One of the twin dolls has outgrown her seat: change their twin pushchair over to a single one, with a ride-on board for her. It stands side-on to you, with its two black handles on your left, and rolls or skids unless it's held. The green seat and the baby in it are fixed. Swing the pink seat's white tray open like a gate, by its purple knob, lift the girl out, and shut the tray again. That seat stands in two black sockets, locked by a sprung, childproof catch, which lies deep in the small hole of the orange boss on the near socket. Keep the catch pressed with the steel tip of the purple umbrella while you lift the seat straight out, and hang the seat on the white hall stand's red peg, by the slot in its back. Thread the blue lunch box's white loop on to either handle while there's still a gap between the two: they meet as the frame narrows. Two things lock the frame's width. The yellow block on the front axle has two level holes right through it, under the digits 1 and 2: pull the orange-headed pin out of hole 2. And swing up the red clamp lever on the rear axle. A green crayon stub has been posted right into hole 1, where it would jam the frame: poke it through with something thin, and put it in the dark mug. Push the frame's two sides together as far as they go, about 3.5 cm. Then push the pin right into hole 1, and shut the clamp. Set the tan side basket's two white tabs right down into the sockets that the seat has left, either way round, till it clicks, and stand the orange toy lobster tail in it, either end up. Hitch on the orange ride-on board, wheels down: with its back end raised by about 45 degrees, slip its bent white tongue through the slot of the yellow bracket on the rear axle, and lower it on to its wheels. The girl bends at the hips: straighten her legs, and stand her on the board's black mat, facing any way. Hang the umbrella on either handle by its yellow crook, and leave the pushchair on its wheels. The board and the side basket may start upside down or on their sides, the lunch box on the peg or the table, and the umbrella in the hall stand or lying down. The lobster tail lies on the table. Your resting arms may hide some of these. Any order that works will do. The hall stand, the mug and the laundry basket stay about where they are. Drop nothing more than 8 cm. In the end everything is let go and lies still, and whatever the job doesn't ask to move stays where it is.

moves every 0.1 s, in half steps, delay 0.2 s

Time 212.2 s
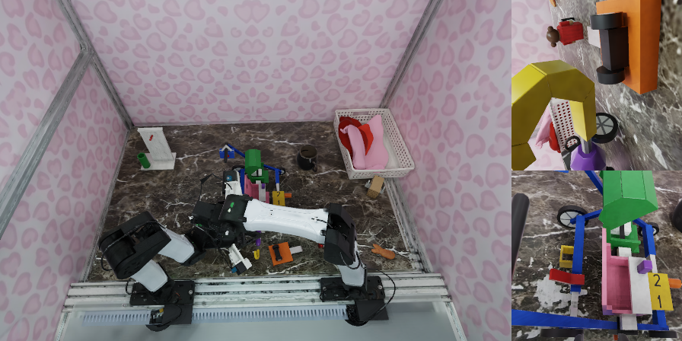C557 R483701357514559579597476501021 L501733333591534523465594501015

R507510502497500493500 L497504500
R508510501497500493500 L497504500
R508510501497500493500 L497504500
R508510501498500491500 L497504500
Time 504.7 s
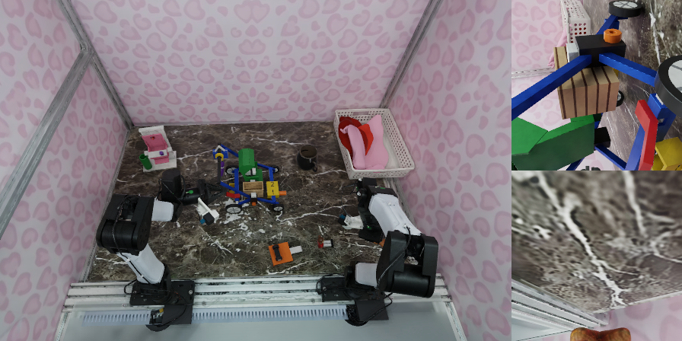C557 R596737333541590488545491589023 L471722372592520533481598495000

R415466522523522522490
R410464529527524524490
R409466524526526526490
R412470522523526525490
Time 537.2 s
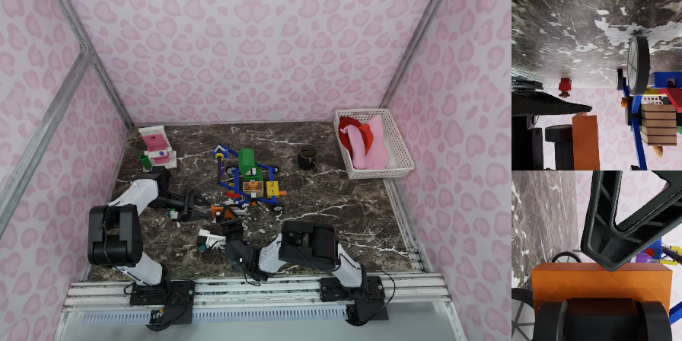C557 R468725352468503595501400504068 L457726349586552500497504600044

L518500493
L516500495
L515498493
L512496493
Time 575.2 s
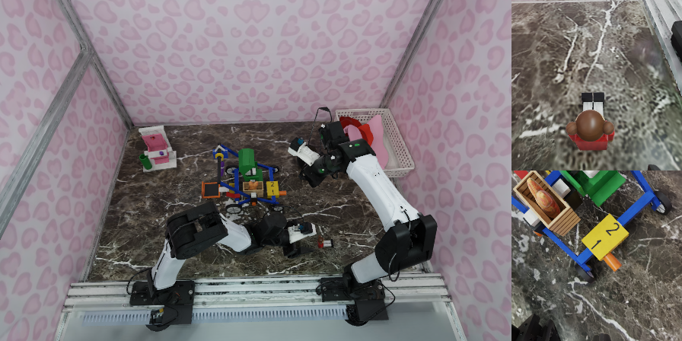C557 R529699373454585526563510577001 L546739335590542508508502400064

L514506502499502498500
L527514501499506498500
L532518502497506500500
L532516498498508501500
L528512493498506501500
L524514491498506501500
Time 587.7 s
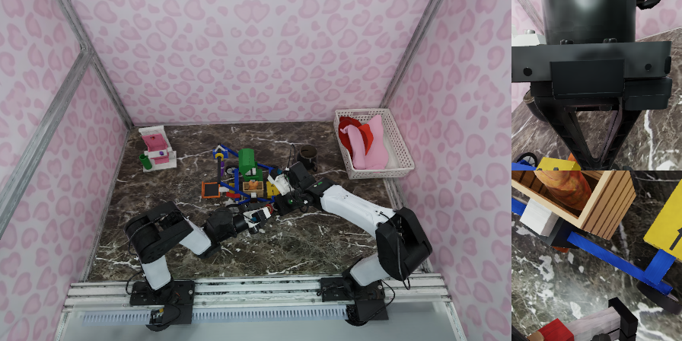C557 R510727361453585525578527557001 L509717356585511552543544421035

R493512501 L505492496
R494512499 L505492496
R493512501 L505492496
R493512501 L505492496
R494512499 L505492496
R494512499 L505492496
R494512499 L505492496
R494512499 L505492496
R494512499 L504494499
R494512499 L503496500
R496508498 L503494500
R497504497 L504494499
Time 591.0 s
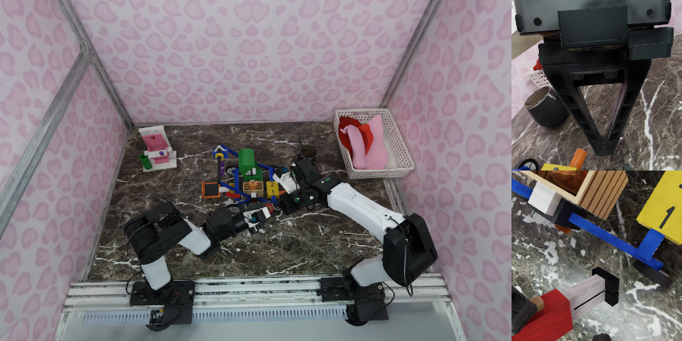C557 R514723359453586520578530556001 L510715356585509551543544421035

R510474510507500499500 L501506502
R509474511508500501500 L501506504
R509474511508500501500 L501506504
R509476511508500501500 L501506504
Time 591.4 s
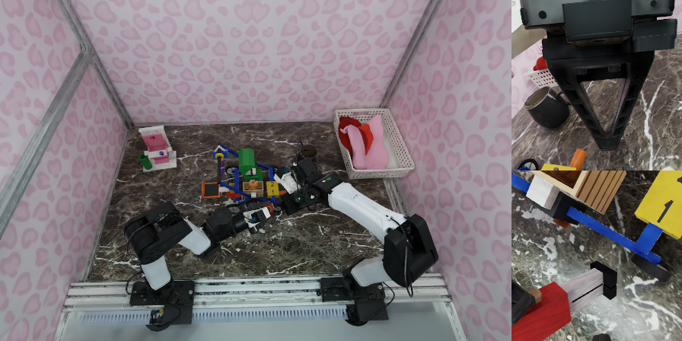C557 R515722358453586519578530556001 L510715356585509551543544421035

R509476511508502501500 L501506502
R510476512508502501500 L501506502
R510476512508502501500 L501506502
R510476512508502501500 L501506504
R509476511508502501500 L501506504
R509476511508502501500 L501506504
R508478509507502499500 L501506502
R508482509507500499500 L503506503
R508484509 L500506503
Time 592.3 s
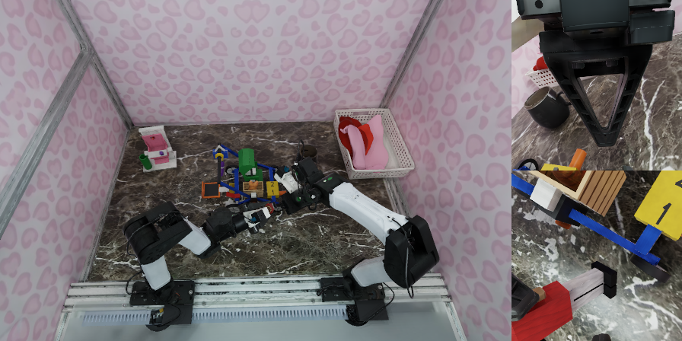C557 R515721358453586520578530556001 L510715356585509551543544421035

R508486509 L501506504
R508486509 L500508503
R508486509 L501506502
R506486508 L500506503
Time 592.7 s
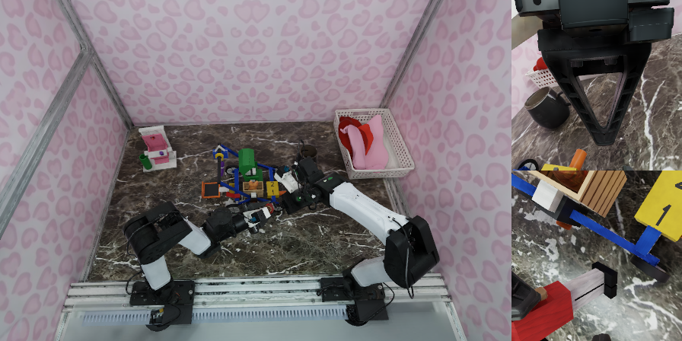C557 R515721359453586520577529556001 L510715356585509551543545421035

R506486508 L500506503
R506486508 L500506503
R505488506 L501508502
R505490506 L501506502
R505490506 L500506503
R505490506 L500506503
R533480506504504499509 L500506503
R562472507504506499509 L500506503
R585466503504508499500 L500506503
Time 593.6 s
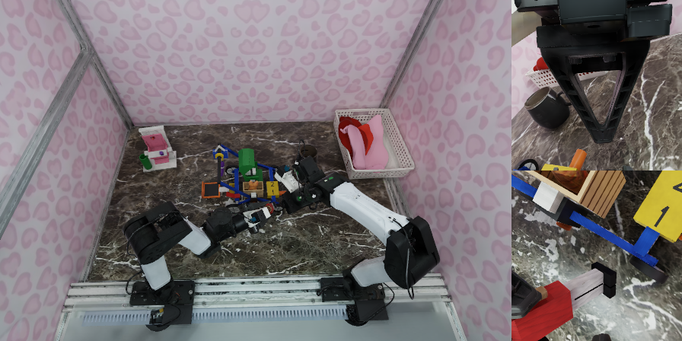C557 R516720359453586521577529556003 L510715356585509551543545421035

R560476495 L500506503
R557480485499508498521 L501502482494512502490
R562482478496518498521 L500498464488524502490
R566480480496522498511 L499498454487528503490
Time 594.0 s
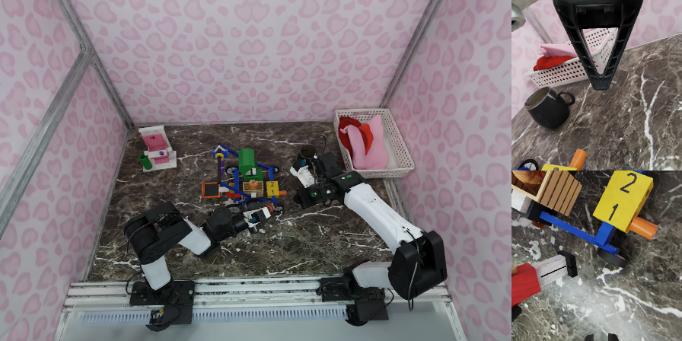C557 R527715361454585527581528552015 L510715356586508551542544421035

R572480478496528498521 L495504443483536504490
R574488474493532498521 L492520429476544509490
R570494475492532496522 L484524420470550511490
R563498473490530498512 L479522414469552512490
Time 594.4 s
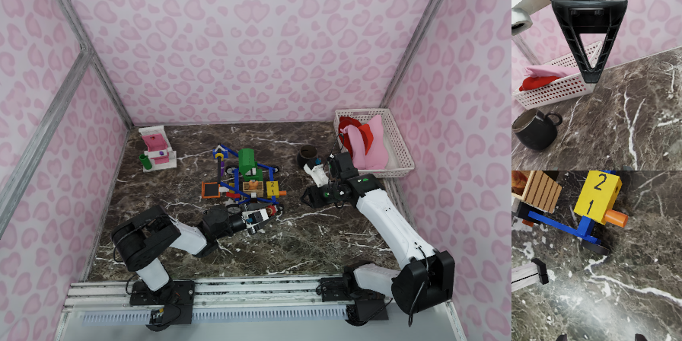C557 R537710360456583534586528543045 L511709350592506538532543415035

R544508478489520496510 L453522435469540512490
R532514482489516496505 L429528460469526515490
R522514485492510496500 L420534480470516517490
R516512487493508495500 L419538496471506515490
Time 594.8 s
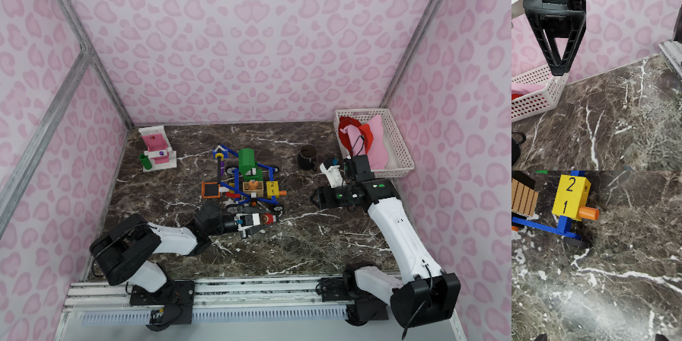C557 R545707358461584539591529531066 L505706341598508517513536408035

R512512490495506497500 L421542504473498517490
R511514491495506497500 L418544512474492516490
R511514494495506497500 L440542505477494513490
R511514494495506497500 L442542508479494512490
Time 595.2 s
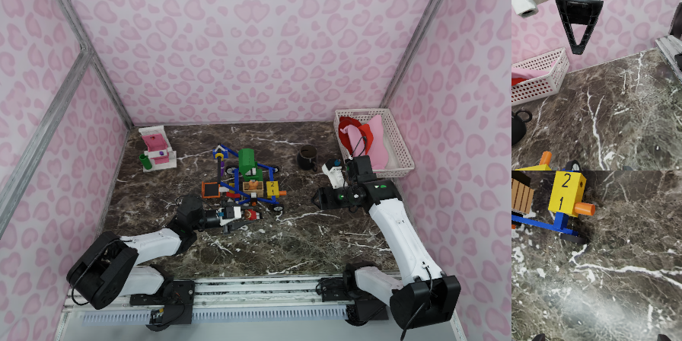C557 R546707357461584538591529530067 L494705344597512519515531406035

R511514494495506497500 L436544513477492513490
R511514494495506497500 L421538523479486512490
R511514494495506497500 L439532511482492509490
R509512495496504495500 L445528508483494508490
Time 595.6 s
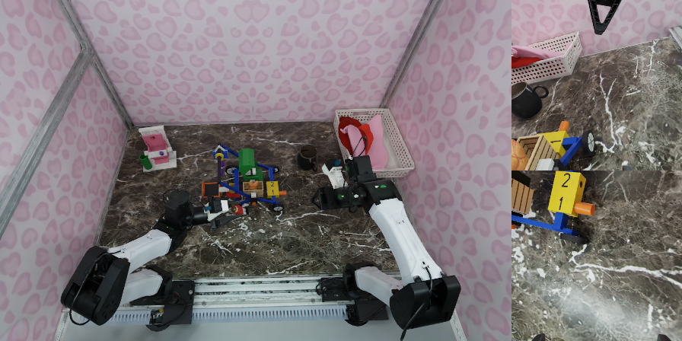C557 R546707357461584538591529529067 L480706351594516529524527407035

R506508495 L439524513482494507490
R503504497 L426516526483488508490
L447512517487492506490
L452514513485494504490
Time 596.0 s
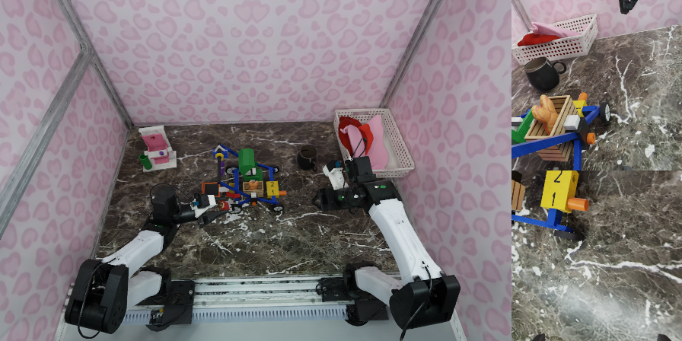C557 R547708357463585537592528527067 L471708355591520535530525408035

L444518517483492504490
L429516529481488505490
L449516520483492504490
L466526528477492506490
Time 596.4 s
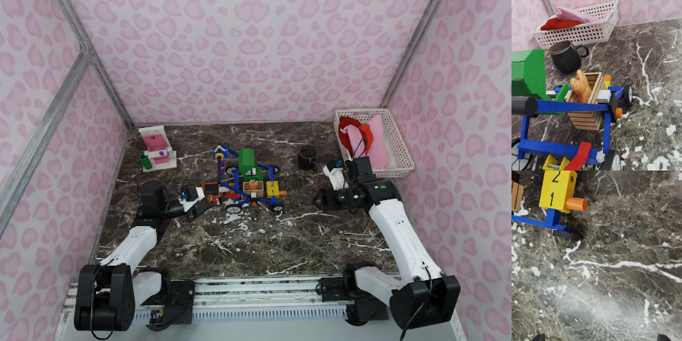C557 R548708357464585538592528526067 L460707361587523543538524411035

L475536539471490505490
L471536559468486508490
L478540572466480512490
L492546576464480516490
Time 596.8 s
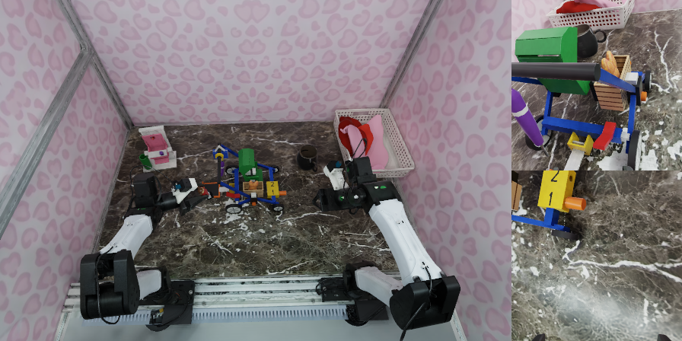C557 R548708357464585538592527526067 L454708368584528547542520412035

L501550571461480516490
L506554562463480514490
L503552549466482512490
L500550536468484511490
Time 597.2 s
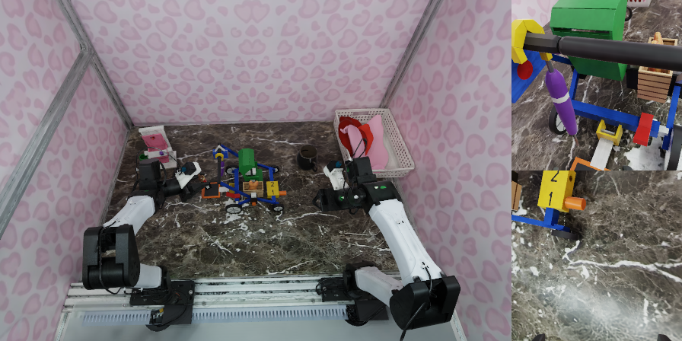C557 R548708357464585538593527526067 L452711382577539550548515414035

L500546528471486508490
L499542521474488506490
L500542510477492503490
L500544503481494502490
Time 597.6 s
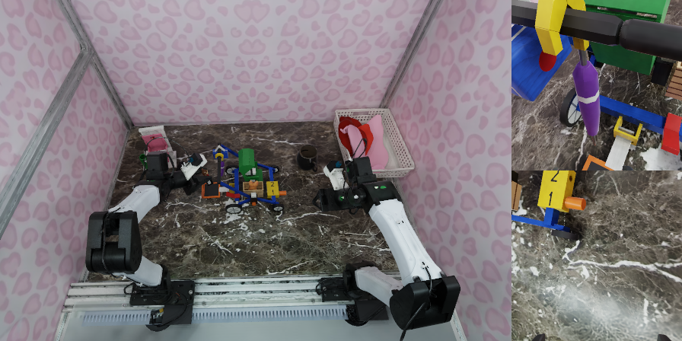C557 R548708357464585538593527526067 L453716389571548551554510416035

L500544497483496501490
L500542497486498501490
L502542496487498500490
L501540494487498500490
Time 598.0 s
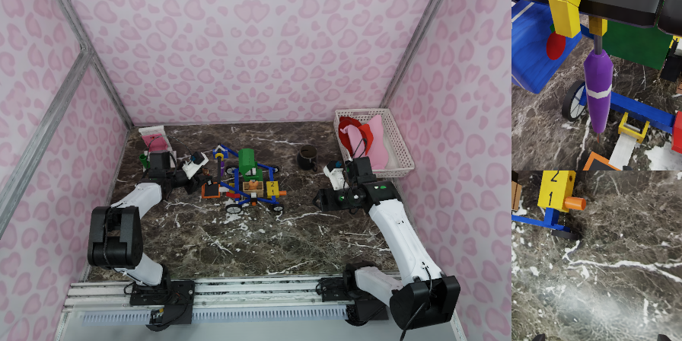C557 R548708357464585538593527526067 L453718390570551551555508417035

L501536492487498500490
L501536489487500500490
L503536487487500500490
L503536487486500498490
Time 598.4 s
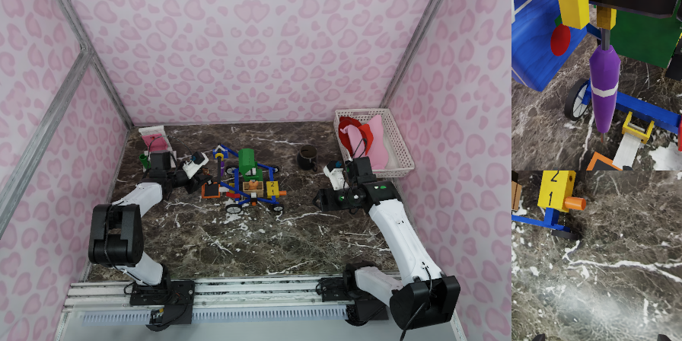C557 R548708357464585538593527526067 L453719391569550552556508417035

L503536487486500498490
L502536486484500500490
L503536485484500500490
L503536485484500500490
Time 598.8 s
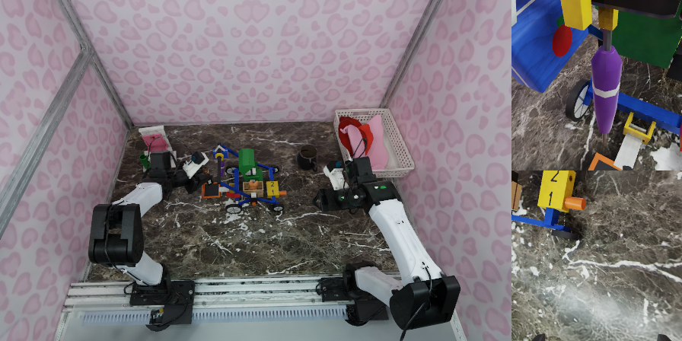C557 R548708357464585538593527526067 L453719392569550552556509417035

L503536485484500500490
L503536485484500500490
L503536485484500500490
L503536485484500500490
L502532486487500500490
L500524487489500499490
L499512493494498499490
L499506496
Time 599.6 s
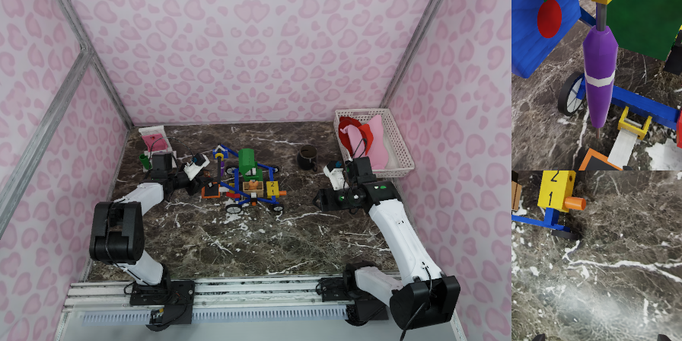C557 R548708357464585538593527526067 L453723390569553549555505417035

L499506496
L499502498
hold
hold
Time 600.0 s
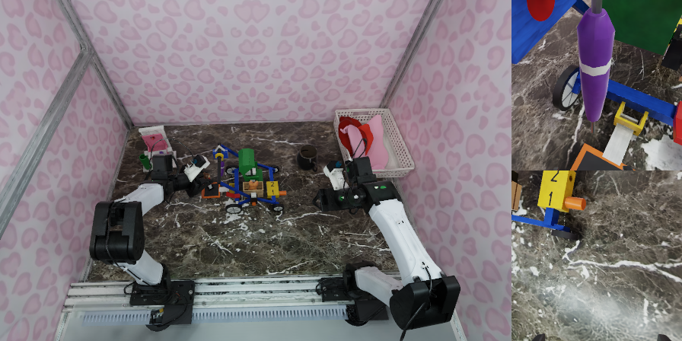C557 R548708357464585538593527526067 L453724390569553549556503417035

hold
L501504502
L503510500
L504514502
L504516502
L503512503
L501510504
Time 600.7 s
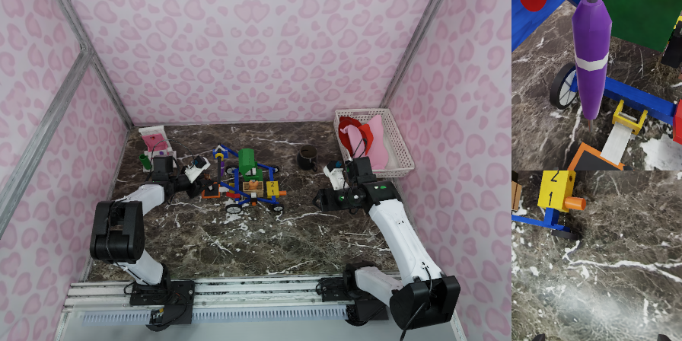C557 R548708357464585538593527526067 L453726389569553549556503417035

L501506504
L501504504
L501502502
hold
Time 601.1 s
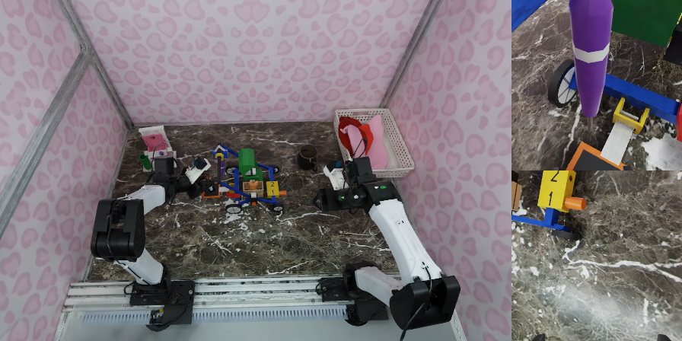C557 R548708357464585538593527526067 L453727390569553549556503417035

hold
hold
L501502502
hold
L501504502498500501514
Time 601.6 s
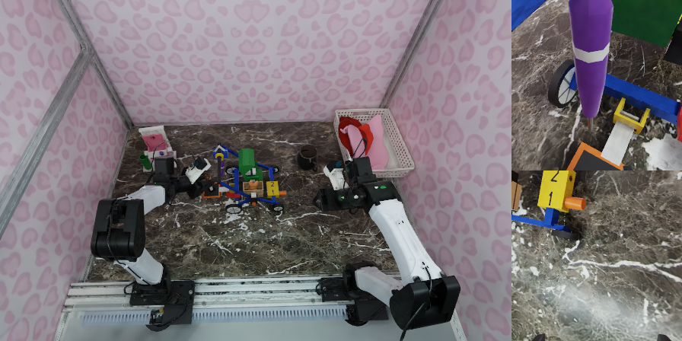C557 R548708357464585538593527526067 L453727390569553549556503417035

L500502500498500501506
L498502501498500501505
hold
hold
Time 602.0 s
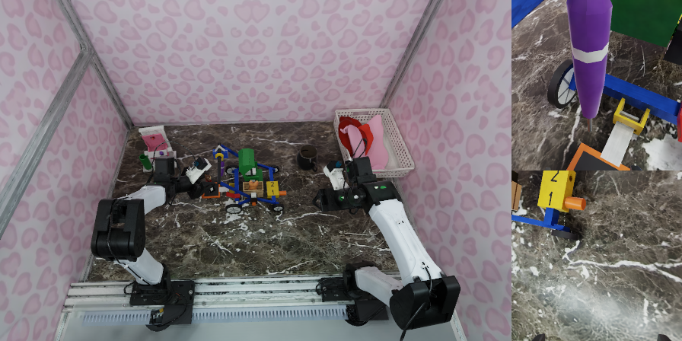C557 R548708357464585538593527526067 L454727390569553549556504417043

hold
hold
L498500501498500501533
L498500501500500500533
L500498503500500500518
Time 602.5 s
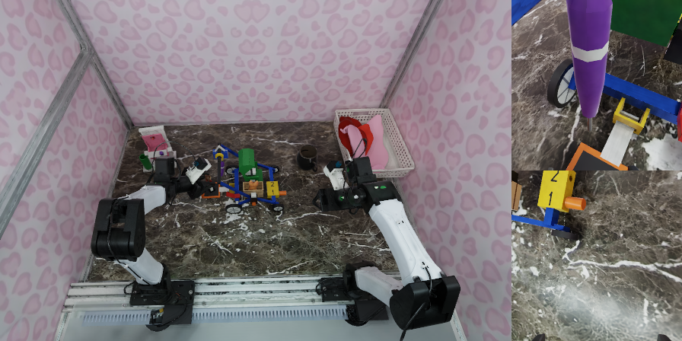C557 R548708357464585538593527526067 L454728389569554549556503417056

L500498503
L500496503
L500496503
L485486494
L471474483
L461464475
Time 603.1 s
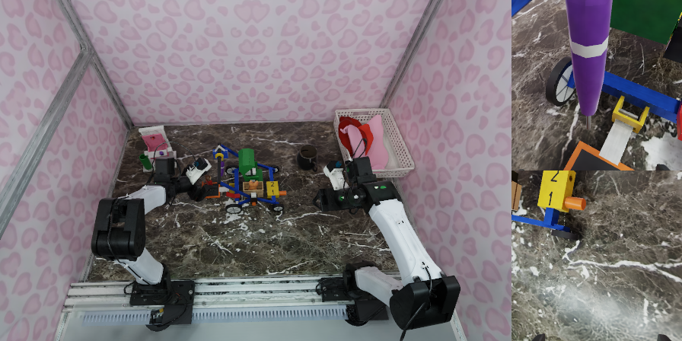C557 R548708357464585538593527526067 L454728389569554548556503417074

L456450468
L461446465506506498500
L466448461506506498500
L471452464503508497500
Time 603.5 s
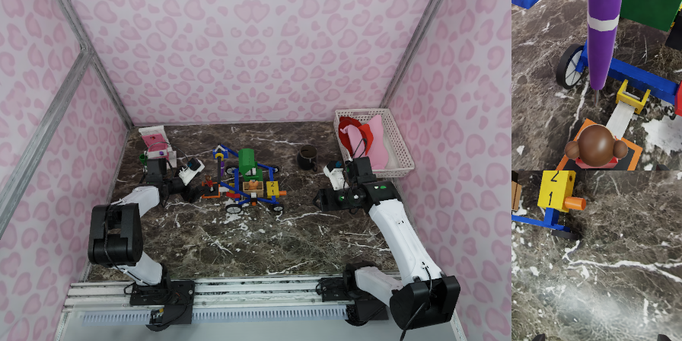C557 R548708357464585538593527526067 L446725386567556550558502419074

L475454466505508496500
L482458471505508496500
L486462473505508496500
L494466479505508496500
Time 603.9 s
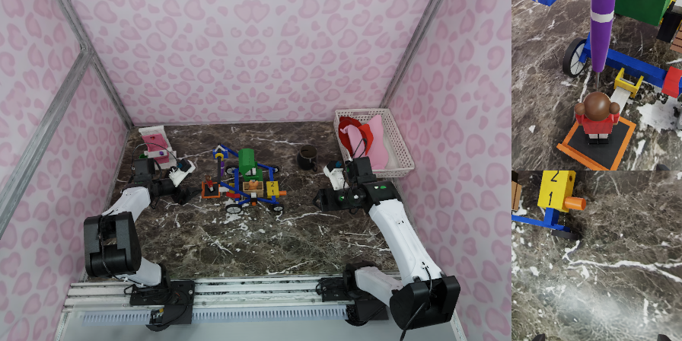C557 R548708357464585538593527526067 L441721383566556550558503419074

L497466487505506496500
L500470490506506495500
L502470493507504497500
L502470496507504497500
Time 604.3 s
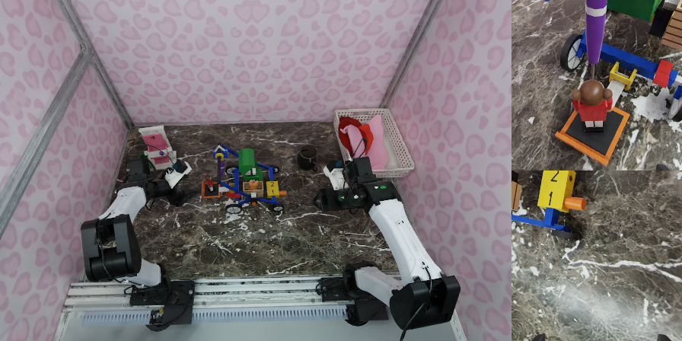C557 R548708357464585538593527526067 L439720380567557548557502418074

L503472497507504497500
L503472497507504497500
L503472497507504497500
L503472497507504497500
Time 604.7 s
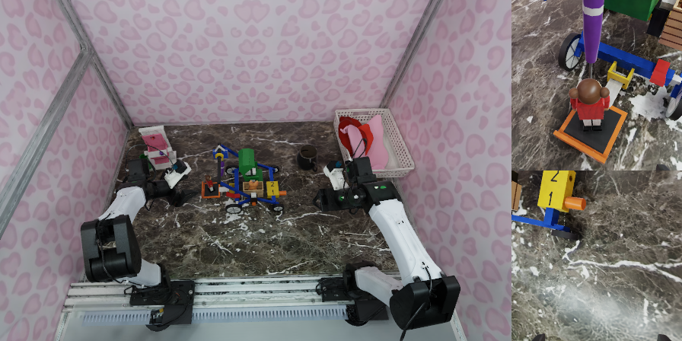C557 R548708357464585538593527526067 L439720380567557548557501418074

L503472500507504497500
L503472500509502495500
L503472500509502495500
L503472500507502497500
